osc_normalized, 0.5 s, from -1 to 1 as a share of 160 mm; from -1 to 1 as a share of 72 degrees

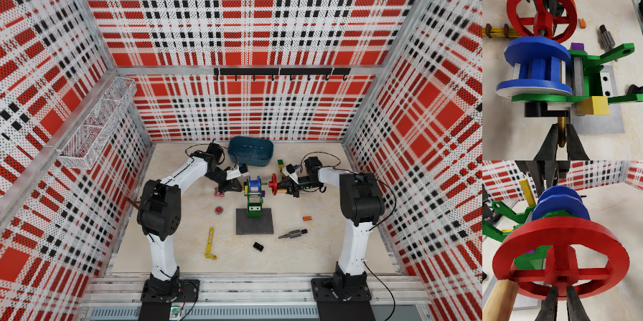R 376 -107 103, -5 96 -26, 99 1 -16, 8. L 353 57 138, -6 -72 -69, -99 -3 11, 8. Camera -125 52 895, 64 0 -77, -1 -100 0

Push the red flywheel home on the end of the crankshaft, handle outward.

[0.003, -0.001, -0.001, 0.000, -0.001, 0.000, 1.00, 0.000, 0.000, 0.002, 0.000, 0.000, 0.000, 1.00]
